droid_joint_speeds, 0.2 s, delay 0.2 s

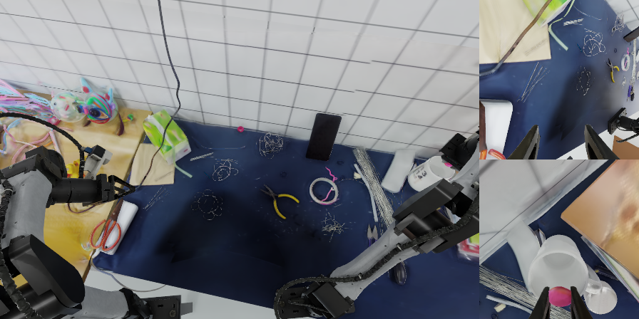R joints -53 134 135 -73 0 0, 312 -645 150, 19 -25 -95, -80 -60 0, 21. L joints 26 96 73 -71 41 29, 300 251 145, 23 -62 -75, -10 -78 62, 46. Camera 24 -33 819, 46 -4 -89, -8 -100 0

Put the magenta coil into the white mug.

[0.00, 0.16, 0.10, -0.08, 0.01, -0.01, 0.81, 0.35, 0.18, 0.08, 0.08, 0.06, 0.50, 0.50]
